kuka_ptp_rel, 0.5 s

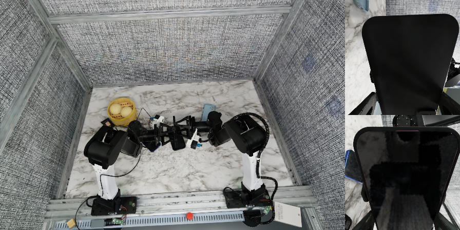R joints 22 120 45 76 -67 -84, 320 -3 135, 0 100 -1, 9 1 100, 74. L joints -22 114 35 76 66 -91, 292 19 135, 3 -100 -1, 6 -1 100, 79. Camera -117 21 921, 55 -1 -83, -5 -100 -3

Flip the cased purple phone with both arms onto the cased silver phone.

R: PTP_REL {A1 -0.10, A2 0.03, A3 0.03, A4 -0.49, A5 -0.51, A6 0.13}
R: GRIP(63.8)
L: PTP_REL {A1 -0.04, A2 0.05, A3 0.24, A4 0.37, A5 -0.28, A6 -0.36}
L: GRIP(60.5)
